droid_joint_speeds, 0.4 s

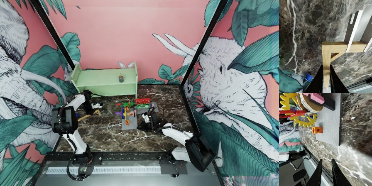R joints 34 74 32 -11 -31 46, 198 -63 74, 13 71 -70, 3 -70 -71, 20. L joints 7 108 79 -62 -5 64, 335 359 58, -4 7 -100, -83 -55 0, 14. Camera -106 -46 891, 63 -2 -77, -1 -100 2

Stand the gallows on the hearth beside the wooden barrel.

[0.00, 0.00, 0.00, 0.00, 0.00, 0.00, 0.79, 0.00, 0.00, 0.00, 0.00, 0.00, 0.00, 1.00]
